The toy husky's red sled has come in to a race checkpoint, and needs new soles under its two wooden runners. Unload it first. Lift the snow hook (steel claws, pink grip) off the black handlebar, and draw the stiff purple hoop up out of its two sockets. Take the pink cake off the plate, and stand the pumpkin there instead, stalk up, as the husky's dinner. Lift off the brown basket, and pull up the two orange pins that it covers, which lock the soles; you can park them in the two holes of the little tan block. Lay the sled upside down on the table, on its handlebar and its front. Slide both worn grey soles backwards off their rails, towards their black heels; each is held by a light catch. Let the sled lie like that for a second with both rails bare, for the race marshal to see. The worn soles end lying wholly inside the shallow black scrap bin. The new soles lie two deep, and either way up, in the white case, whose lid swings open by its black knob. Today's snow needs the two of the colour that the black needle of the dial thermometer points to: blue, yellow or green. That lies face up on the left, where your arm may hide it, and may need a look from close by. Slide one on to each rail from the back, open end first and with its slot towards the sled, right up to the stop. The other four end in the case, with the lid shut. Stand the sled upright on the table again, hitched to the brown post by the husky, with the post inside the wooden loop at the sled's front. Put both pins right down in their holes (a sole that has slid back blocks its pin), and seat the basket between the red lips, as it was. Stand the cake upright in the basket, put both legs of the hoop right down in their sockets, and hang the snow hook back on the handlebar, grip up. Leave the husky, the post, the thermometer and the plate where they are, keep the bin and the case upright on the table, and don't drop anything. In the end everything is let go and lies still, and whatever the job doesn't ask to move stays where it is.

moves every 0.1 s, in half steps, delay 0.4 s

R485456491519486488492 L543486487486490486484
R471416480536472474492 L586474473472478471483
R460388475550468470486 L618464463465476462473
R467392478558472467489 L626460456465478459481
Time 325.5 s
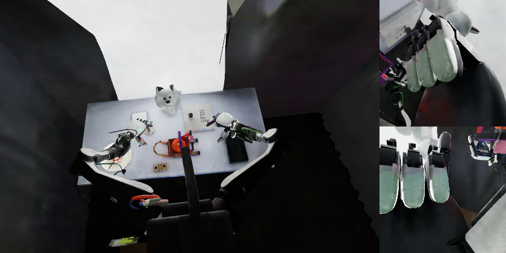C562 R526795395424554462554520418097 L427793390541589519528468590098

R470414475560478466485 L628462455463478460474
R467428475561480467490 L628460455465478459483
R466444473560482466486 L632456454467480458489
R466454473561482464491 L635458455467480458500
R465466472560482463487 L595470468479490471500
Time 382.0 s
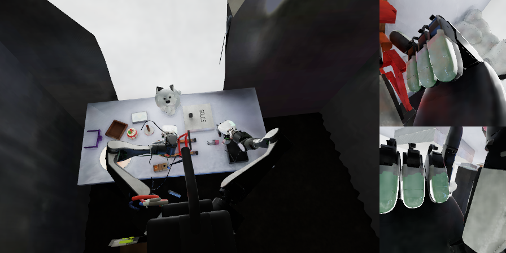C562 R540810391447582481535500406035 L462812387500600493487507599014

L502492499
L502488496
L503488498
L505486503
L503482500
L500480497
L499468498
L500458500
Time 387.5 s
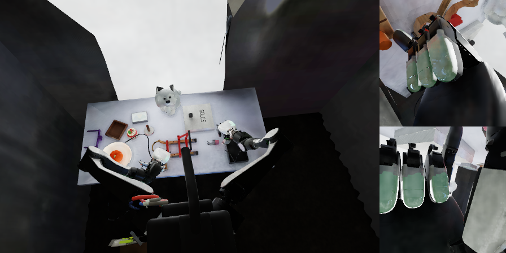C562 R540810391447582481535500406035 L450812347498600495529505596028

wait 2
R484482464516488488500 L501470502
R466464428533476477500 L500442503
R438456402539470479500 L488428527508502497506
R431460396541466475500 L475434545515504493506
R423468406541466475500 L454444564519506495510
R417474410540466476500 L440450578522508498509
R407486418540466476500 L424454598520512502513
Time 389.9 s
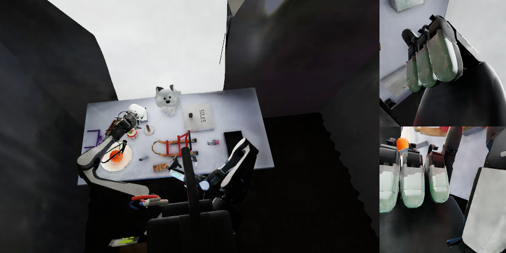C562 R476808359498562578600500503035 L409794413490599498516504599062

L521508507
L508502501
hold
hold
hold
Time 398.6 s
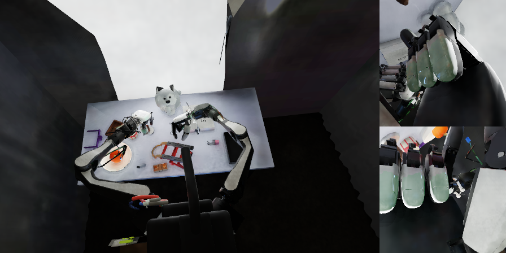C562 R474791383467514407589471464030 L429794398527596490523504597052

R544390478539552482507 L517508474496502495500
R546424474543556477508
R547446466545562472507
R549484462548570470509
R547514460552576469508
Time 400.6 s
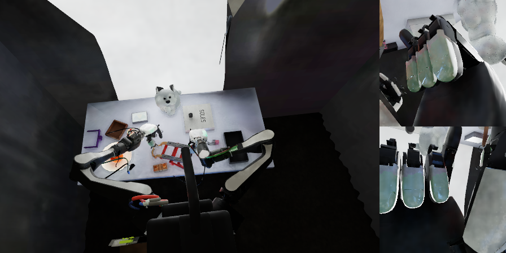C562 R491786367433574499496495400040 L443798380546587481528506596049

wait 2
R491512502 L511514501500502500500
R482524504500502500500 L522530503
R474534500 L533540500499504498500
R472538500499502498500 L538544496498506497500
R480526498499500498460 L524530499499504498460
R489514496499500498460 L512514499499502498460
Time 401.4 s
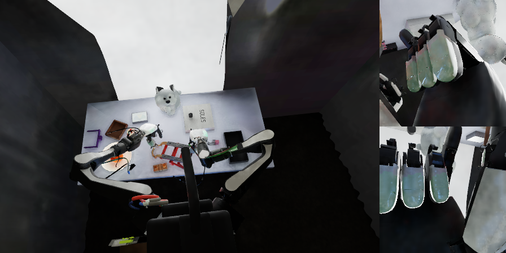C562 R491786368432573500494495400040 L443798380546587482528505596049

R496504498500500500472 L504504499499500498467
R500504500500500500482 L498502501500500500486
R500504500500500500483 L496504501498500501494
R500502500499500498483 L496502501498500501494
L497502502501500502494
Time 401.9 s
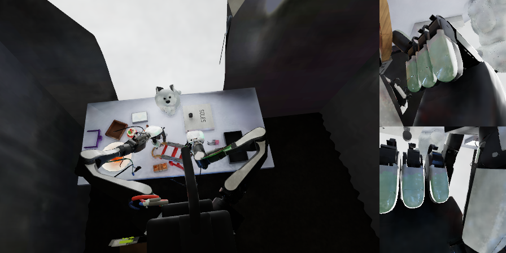C562 R487791368432573500493494400022 L450805380547586480531505595014

L497502502
R500504500
R508500519501492492490 L499498506498490501494
R514494537502486483490 L502494509498480501494
R518494549501486479490 L507492509499474498494
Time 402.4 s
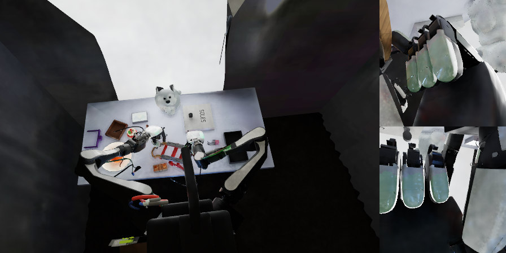C562 R487791368432573501493494400022 L450804380547586480531505595011

R517496550502488480490 L509494511500474497494
R514498553504488482490 L510496513502472499494
R515498554504488482490 L513496513502472499494
R514498553504488482490 L514496512500474497494
R514498553505488483490 L514496512500474497494
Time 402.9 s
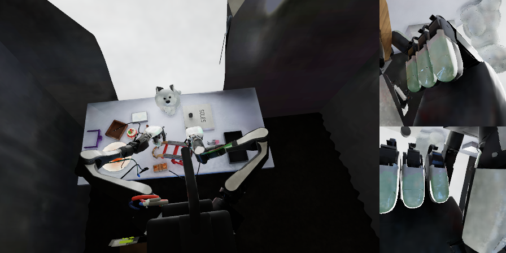C562 R489791373440580496501495400022 L450804381547587484521507598011

R509498534504494489490 L512496509502484499494
R508498532504494489490 L511496507503486498494
R508500532506492488490 L511498507502484499494
R508500532504492489490 L509498508502482499494
R506500521502498493490 L508498507502490499494
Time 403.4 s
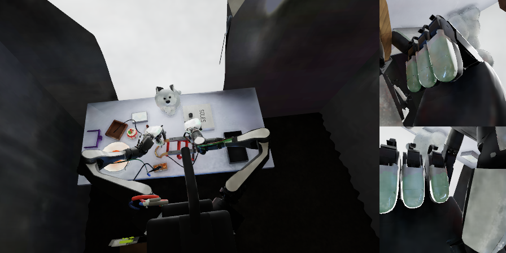C562 R492791385455589492514498401020 L452804384549587496497507600011

R505502519502498493490 L507500505502492499494
R505504519502496493490 L505502503502490499494
R505504519502496493490 L507502505502490499494
R505504519503498495490 L508502504499490498494
R505504519505498493490 L508504504499490498494
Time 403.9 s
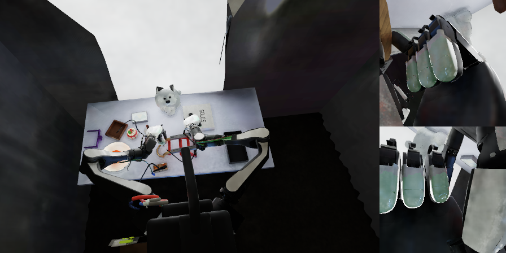C562 R493791390463593491520499402020 L453804385549587502486505599011

R505504519505496493490 L508502504502490499494
R504502512 L505502503502494499494
R505502506 L504502502
R502502503
R502502503
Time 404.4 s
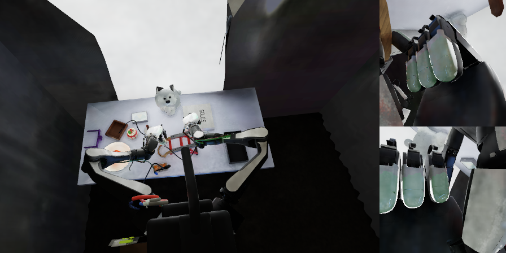C562 R493791394468594492523500403020 L454805386549587506479505598011

R504502502
R505502503
R504502502
hold
hold
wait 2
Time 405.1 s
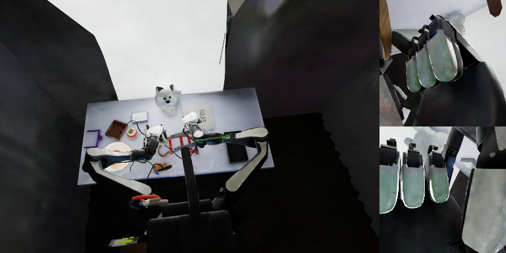C562 R493792395469595493524501403020 L454805386549587508477504597011

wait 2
R518498504499506498490
R534494504499508498490
R559486510500508500490
R580480518502506499490 L496500501
R570482521503506498490 L491500502
R573480521502506499490 L493500501
R579478519 L493500501
R568480518 L493500501
R570480518 L493500501
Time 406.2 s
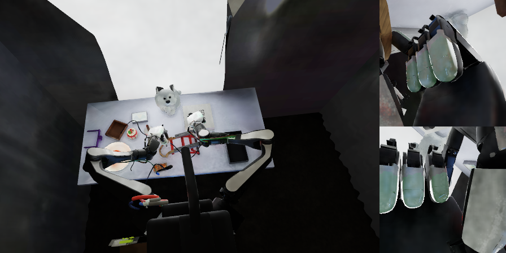C562 R500790395469595492523500403020 L456805386551586507478505597011

R576478519 L493500501
R566480516 L493502501
R566480516 L491502502
R564480516 L491502502
R561480516 L493502501
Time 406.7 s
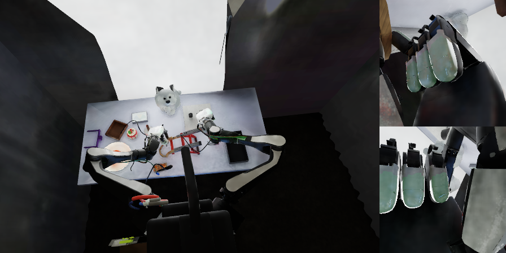C562 R514787398469595492523499403020 L456805386551586507478505597011

R540486512 L494500499
R529486508 L494500499
R528486506 L496500501
R525486506 L496500501
R523488507 L496500501
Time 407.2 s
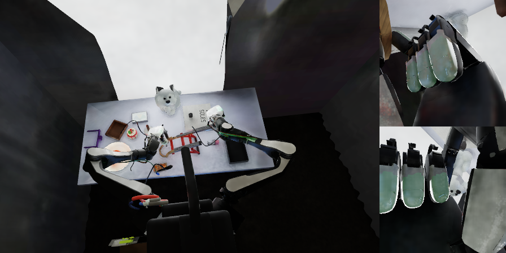C562 R528784401470595493520499402020 L456805386551586507477506597011

R517490505 L496500501
R514490504 L496500501
R514490504 L496500501
R512490506
R511490504
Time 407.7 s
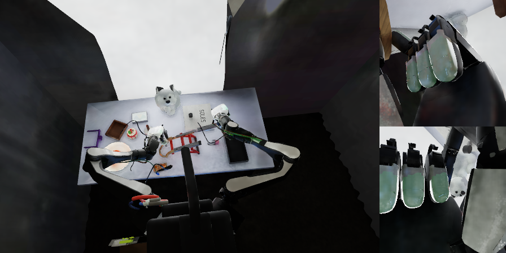C562 R534782402471595493520499402020 L456805386551586507477506597011

R504492502
R500494503
R496496501
R494496502
R496496501
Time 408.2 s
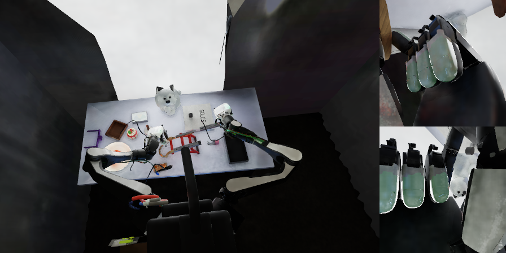C562 R538781403471595493519499402020 L456805386550586507477505597011

R496496501
R494496502
R494496502
R494496502
R496496501
R496496501
R494496502
R494496502
R515512493503470495490
R536528487506442488490
R554538481502432486490
R566536484499432483490
R562534484494432487490
R555534482490428487490
R550536483485428491490
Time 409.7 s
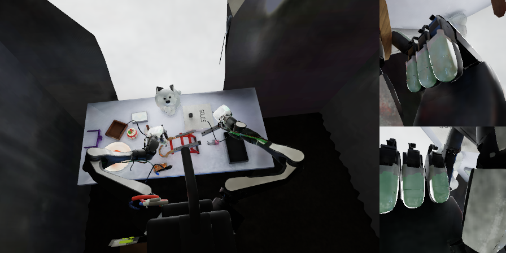C562 R538783401475596490539501408020 L456805386550586507477505597011

R546538484482426496490
R543540484477428500490
R542542482474428503490
R533548484474436505490
R524554486475446507490
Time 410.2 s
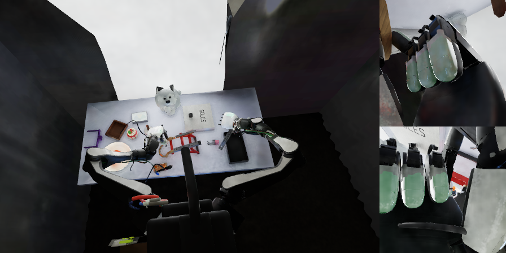C562 R554793397499597476586488450020 L456805386550586507477505597011

R507566489484470505490
R494572492491488505490
R488574491495496504490
R487574490495498504490
R489548493
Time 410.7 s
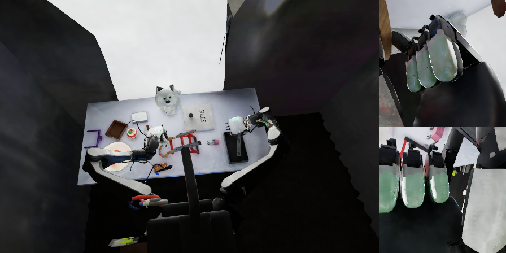C562 R565800394513592463599485497020 L456805386550586507477505597011

R491522495
R492506496498498501518
R495502497498498501518
R493500498498498501514
R494500499500498503508
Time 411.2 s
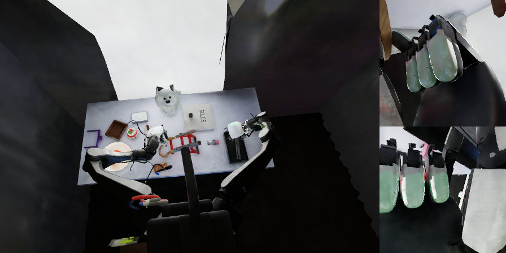C562 R565815393514591461599486502020 L456805386550586507477505597011

R496500498501500502506
R497500500500500500505
R496498498498498501505
R496498498
R496498498
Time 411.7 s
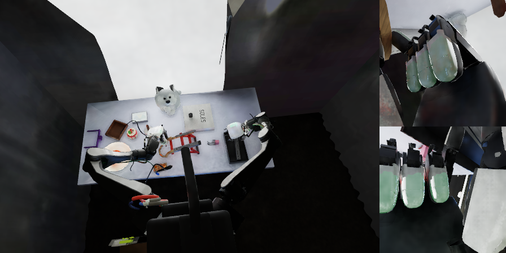C562 R565816393514591460599486503026 L456805386550586507477505597011

R494498499
R494498499
R494500499
R496500498
R496500498
R494498499
R494498499
R494498499
R496498498
R494498499
R494498499
R494498499
R492472503
R492444509
R481432512504508502505
R472434507507516502505
R446446487507534502506
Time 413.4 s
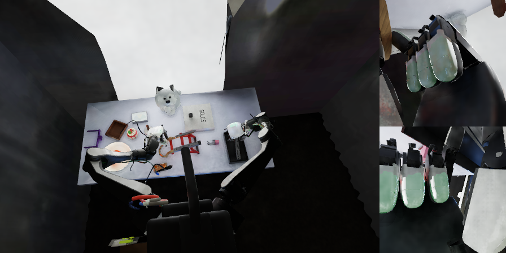C562 R565816393514591460599486503027 L455805386550586507477505597011

R426454474508548504506
R406454462508558504508
R400452457510564503507
R397450457512566503509
R394450453510568503508
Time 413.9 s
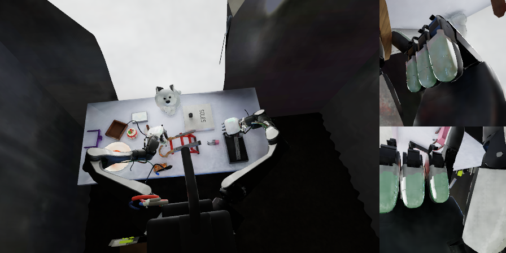C562 R557804393507591460598486487028 L455805386550586507477505597011

R389450450510570503509
R382450451512574503507
R374448444511578504508
R363442445517582502507
R346436441517588505506
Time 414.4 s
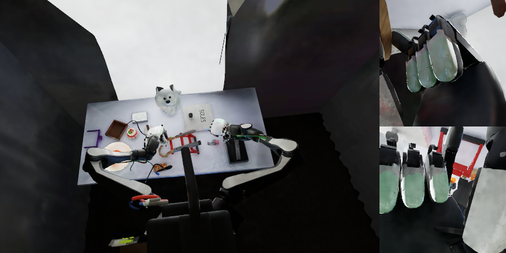C562 R534796386487594468580491440033 L455805386550586507477505597011

R331430432518594506505
R361438437515576506500
R387446441512556503500
R416454449510538503500
R442466459507522502500
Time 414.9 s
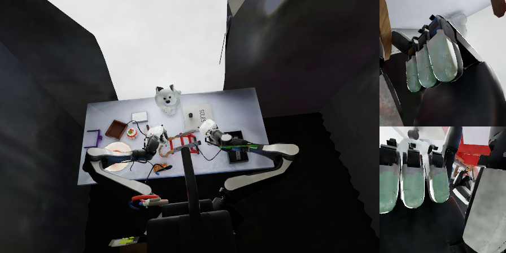C562 R517790381475595481547494412038 L455805386550586507477505597011

R463482473504506502500
R482496486
R493498495
R498498497
hold
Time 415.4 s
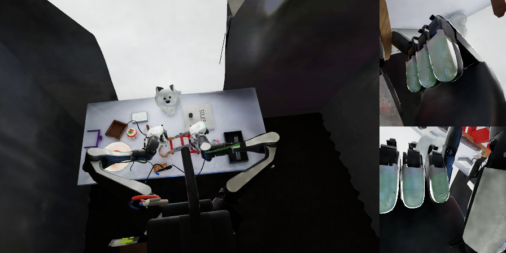C562 R503783374469595494519500402038 L455805386550586507477505597011

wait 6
R493520498
R488538497
R483552495
R483556495
R488536497500498497460
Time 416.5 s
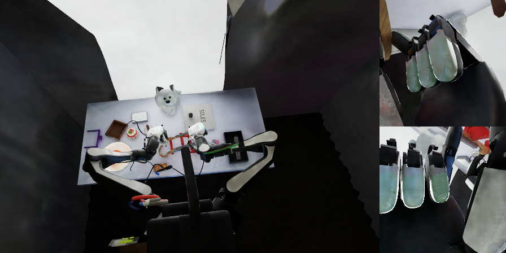C562 R501783373468595495519501402038 L455805386550586507477505597011

R495518497499498496460
R499504498499498498474
R502502499499498498484
R502502499499500498484
R502504499500500500484
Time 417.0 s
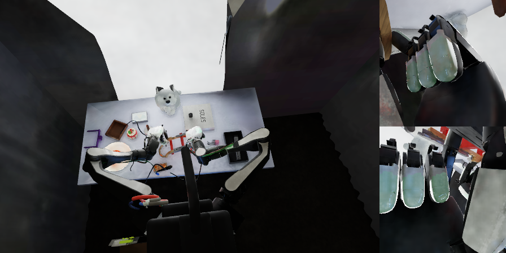C562 R498791372469595495520501402024 L456805386550586507478505597011

R502504499
hold
R517502505
R530500509
R555492515
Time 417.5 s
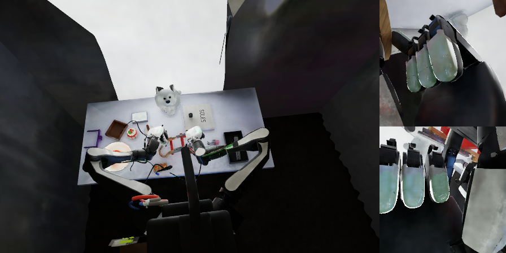C562 R498791372469595495520501402020 L456805385550586507478505597011

R578486518
R569488517501506494490 L494500502
R572486517499506496490 L495500504
R576484516
R574484516502506499490
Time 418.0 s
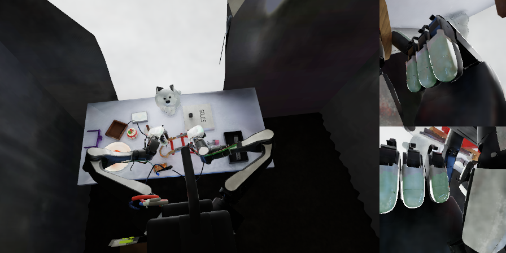C562 R501791373467594493523501403020 L457805385551586506478506597011

R578482518502508499490
R581482515
R574484516
R576482516
R572482514
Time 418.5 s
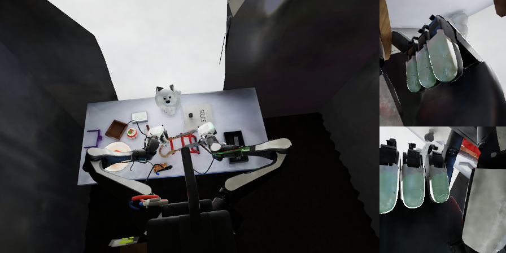C562 R515787376468595493522500402020 L456805386550586507478505597011

R570484514
R549488510
R540490509
R536490507
R535490508
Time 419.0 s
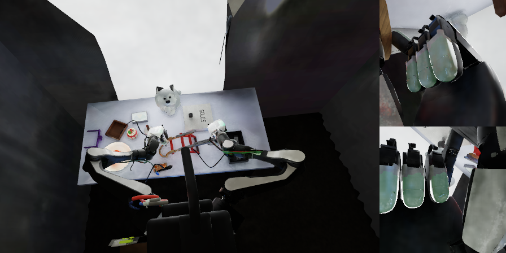C562 R528784379468595493522500402020 L456805386550586507478505597011

R532490508
R525492506
R522492505
R522492505
R522494505
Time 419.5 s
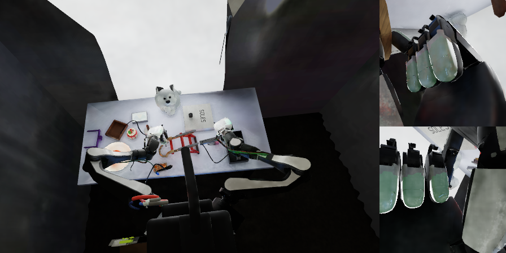C562 R537782380469595493521500402020 L456805386550586507477505597011

R519494505
R514496504
R508498504
R504498502
hold
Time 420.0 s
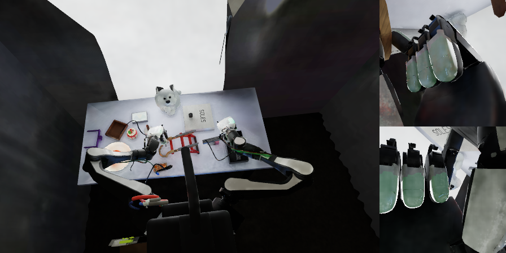C562 R541781381469595494520500402020 L456805386550586507477505597011

hold
hold
hold
R509500508498472501490 L502500499500500500538
R518500516497446502490 L502500499500500500538
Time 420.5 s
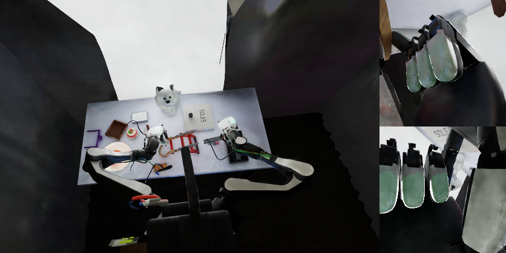C562 R542780381469595494520500402020 L456805386550586507477505597011

R533506520497434500490 L489464493500508503533
R541512523497434500490 L481428489501514504521
R530520522496436508490 L505402483508536507532
R516526520492436516490 L533400477509556511527
R517536525493428511490 L556404468507566512529
R521548524494424505490 L570402465507568509521
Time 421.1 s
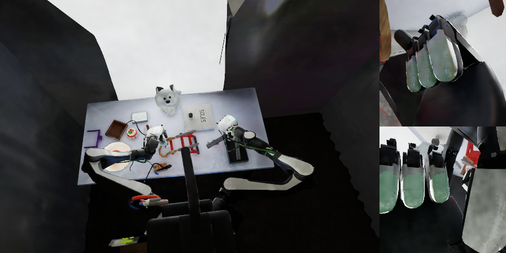C562 R545781383476595481554497416020 L454802385548588504481506598035

R519560521492426503490 L551434480506542501514
R511566517491428505490 L532464495503514490509
R508576517491428505490 L503494500500500497507
R508586517492428506490 L498496501502498499505
R499586508492454503490 L498498501502500499505
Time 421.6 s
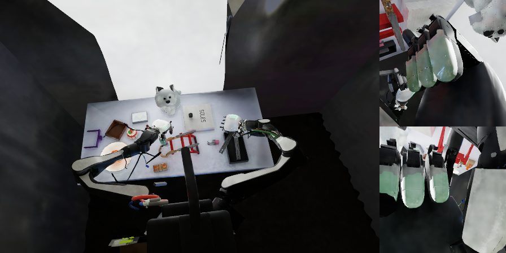C562 R552787388486594468590498456020 L462783378533594489527502596065

R490584500492480503490
R487576493494492502490
R491574492494496502490
R493546495
R496522495
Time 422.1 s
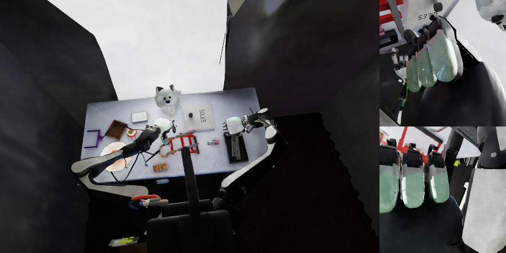C562 R557802393502593462600499503020 L464780378536593489530500595069

R496506495500500500518
R499502498500500500518
R500500500500500500513
R500502500500500500508
R500502500500500500506
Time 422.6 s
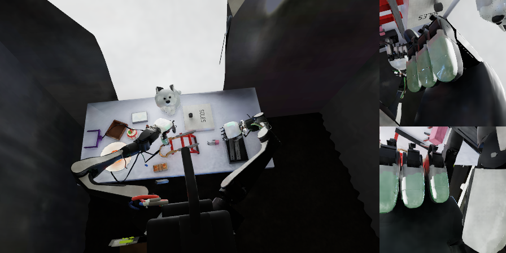C562 R555813392502592460600500506020 L464780378536593489530500595069

R499502498499500498505
R499502498499500498505
hold
hold
hold
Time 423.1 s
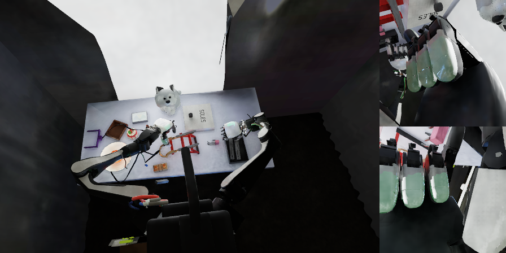C562 R555813392502592460600500506026 L464780378536593489530500595069

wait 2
R499472506
R500444513
R489432524502510503505
R479434532501520504505
R453448540497536505507
R432458549497548505506
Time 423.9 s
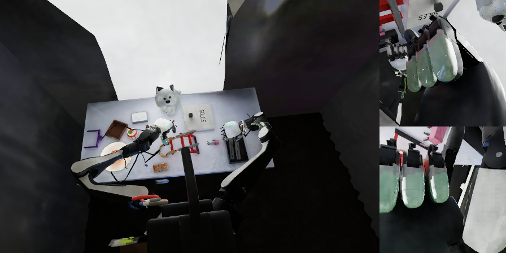C562 R555811392504591459600499506027 L464780378536593489530500595069

R411468558496560508509
R402470560495566509508
R396478562495570509509
R396482562495570509508
R395492560492570509510
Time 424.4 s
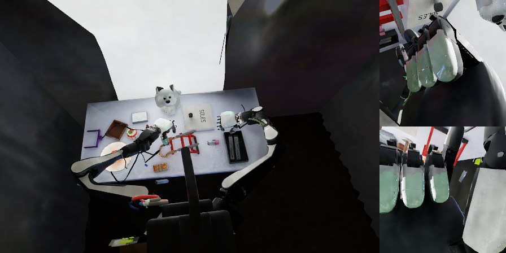C562 R545799401488589456598502478029 L464780378536593489530500595069

R392498560489570509508
R385508555489568509508
R386518546488564507507
R413514523489540509506
R417522537504536499505
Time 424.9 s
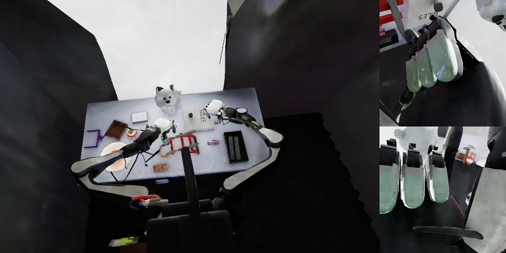C562 R522794417457584468566505425036 L464780378536593489530500595069

R408528552498554501505
R426524533495538504500
R447514504495510504500
R478506495
hold
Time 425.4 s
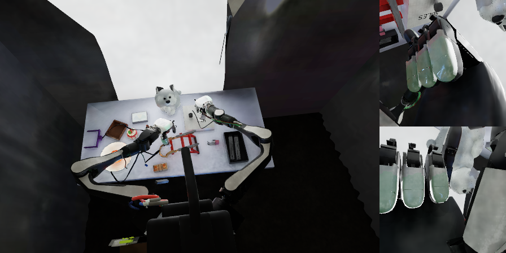C562 R503797429440579487524502403039 L464780378536593489530500595069

R505500503
R504500502
hold
hold
R493512501
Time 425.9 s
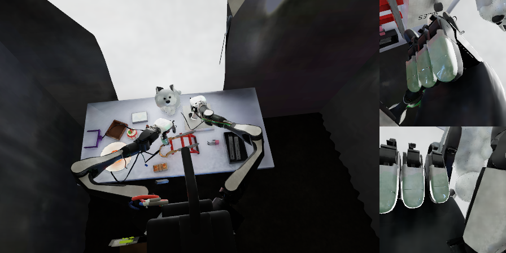C562 R494799431437577491514500401040 L464780378536593489530500595069

R483524498
R476532496
R471538490
R479526493500498497460
R489514496500498497460
R496506498499500498472
R499504498497500500484
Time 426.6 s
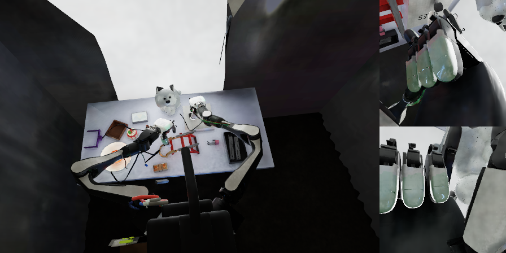C562 R493801432437577493512501401040 L464780378536593489530500595069

R502504499498500501484
R502504499498500501484
hold
hold
R520460502
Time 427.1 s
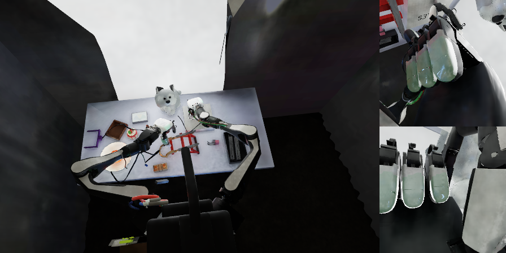C562 R490804431438578492513501401021 L464780378536593489530500595069

R538418503500500503490
R567396511498504520490
R588396517496506534490
R602412519495506539490
R609428518497506541490
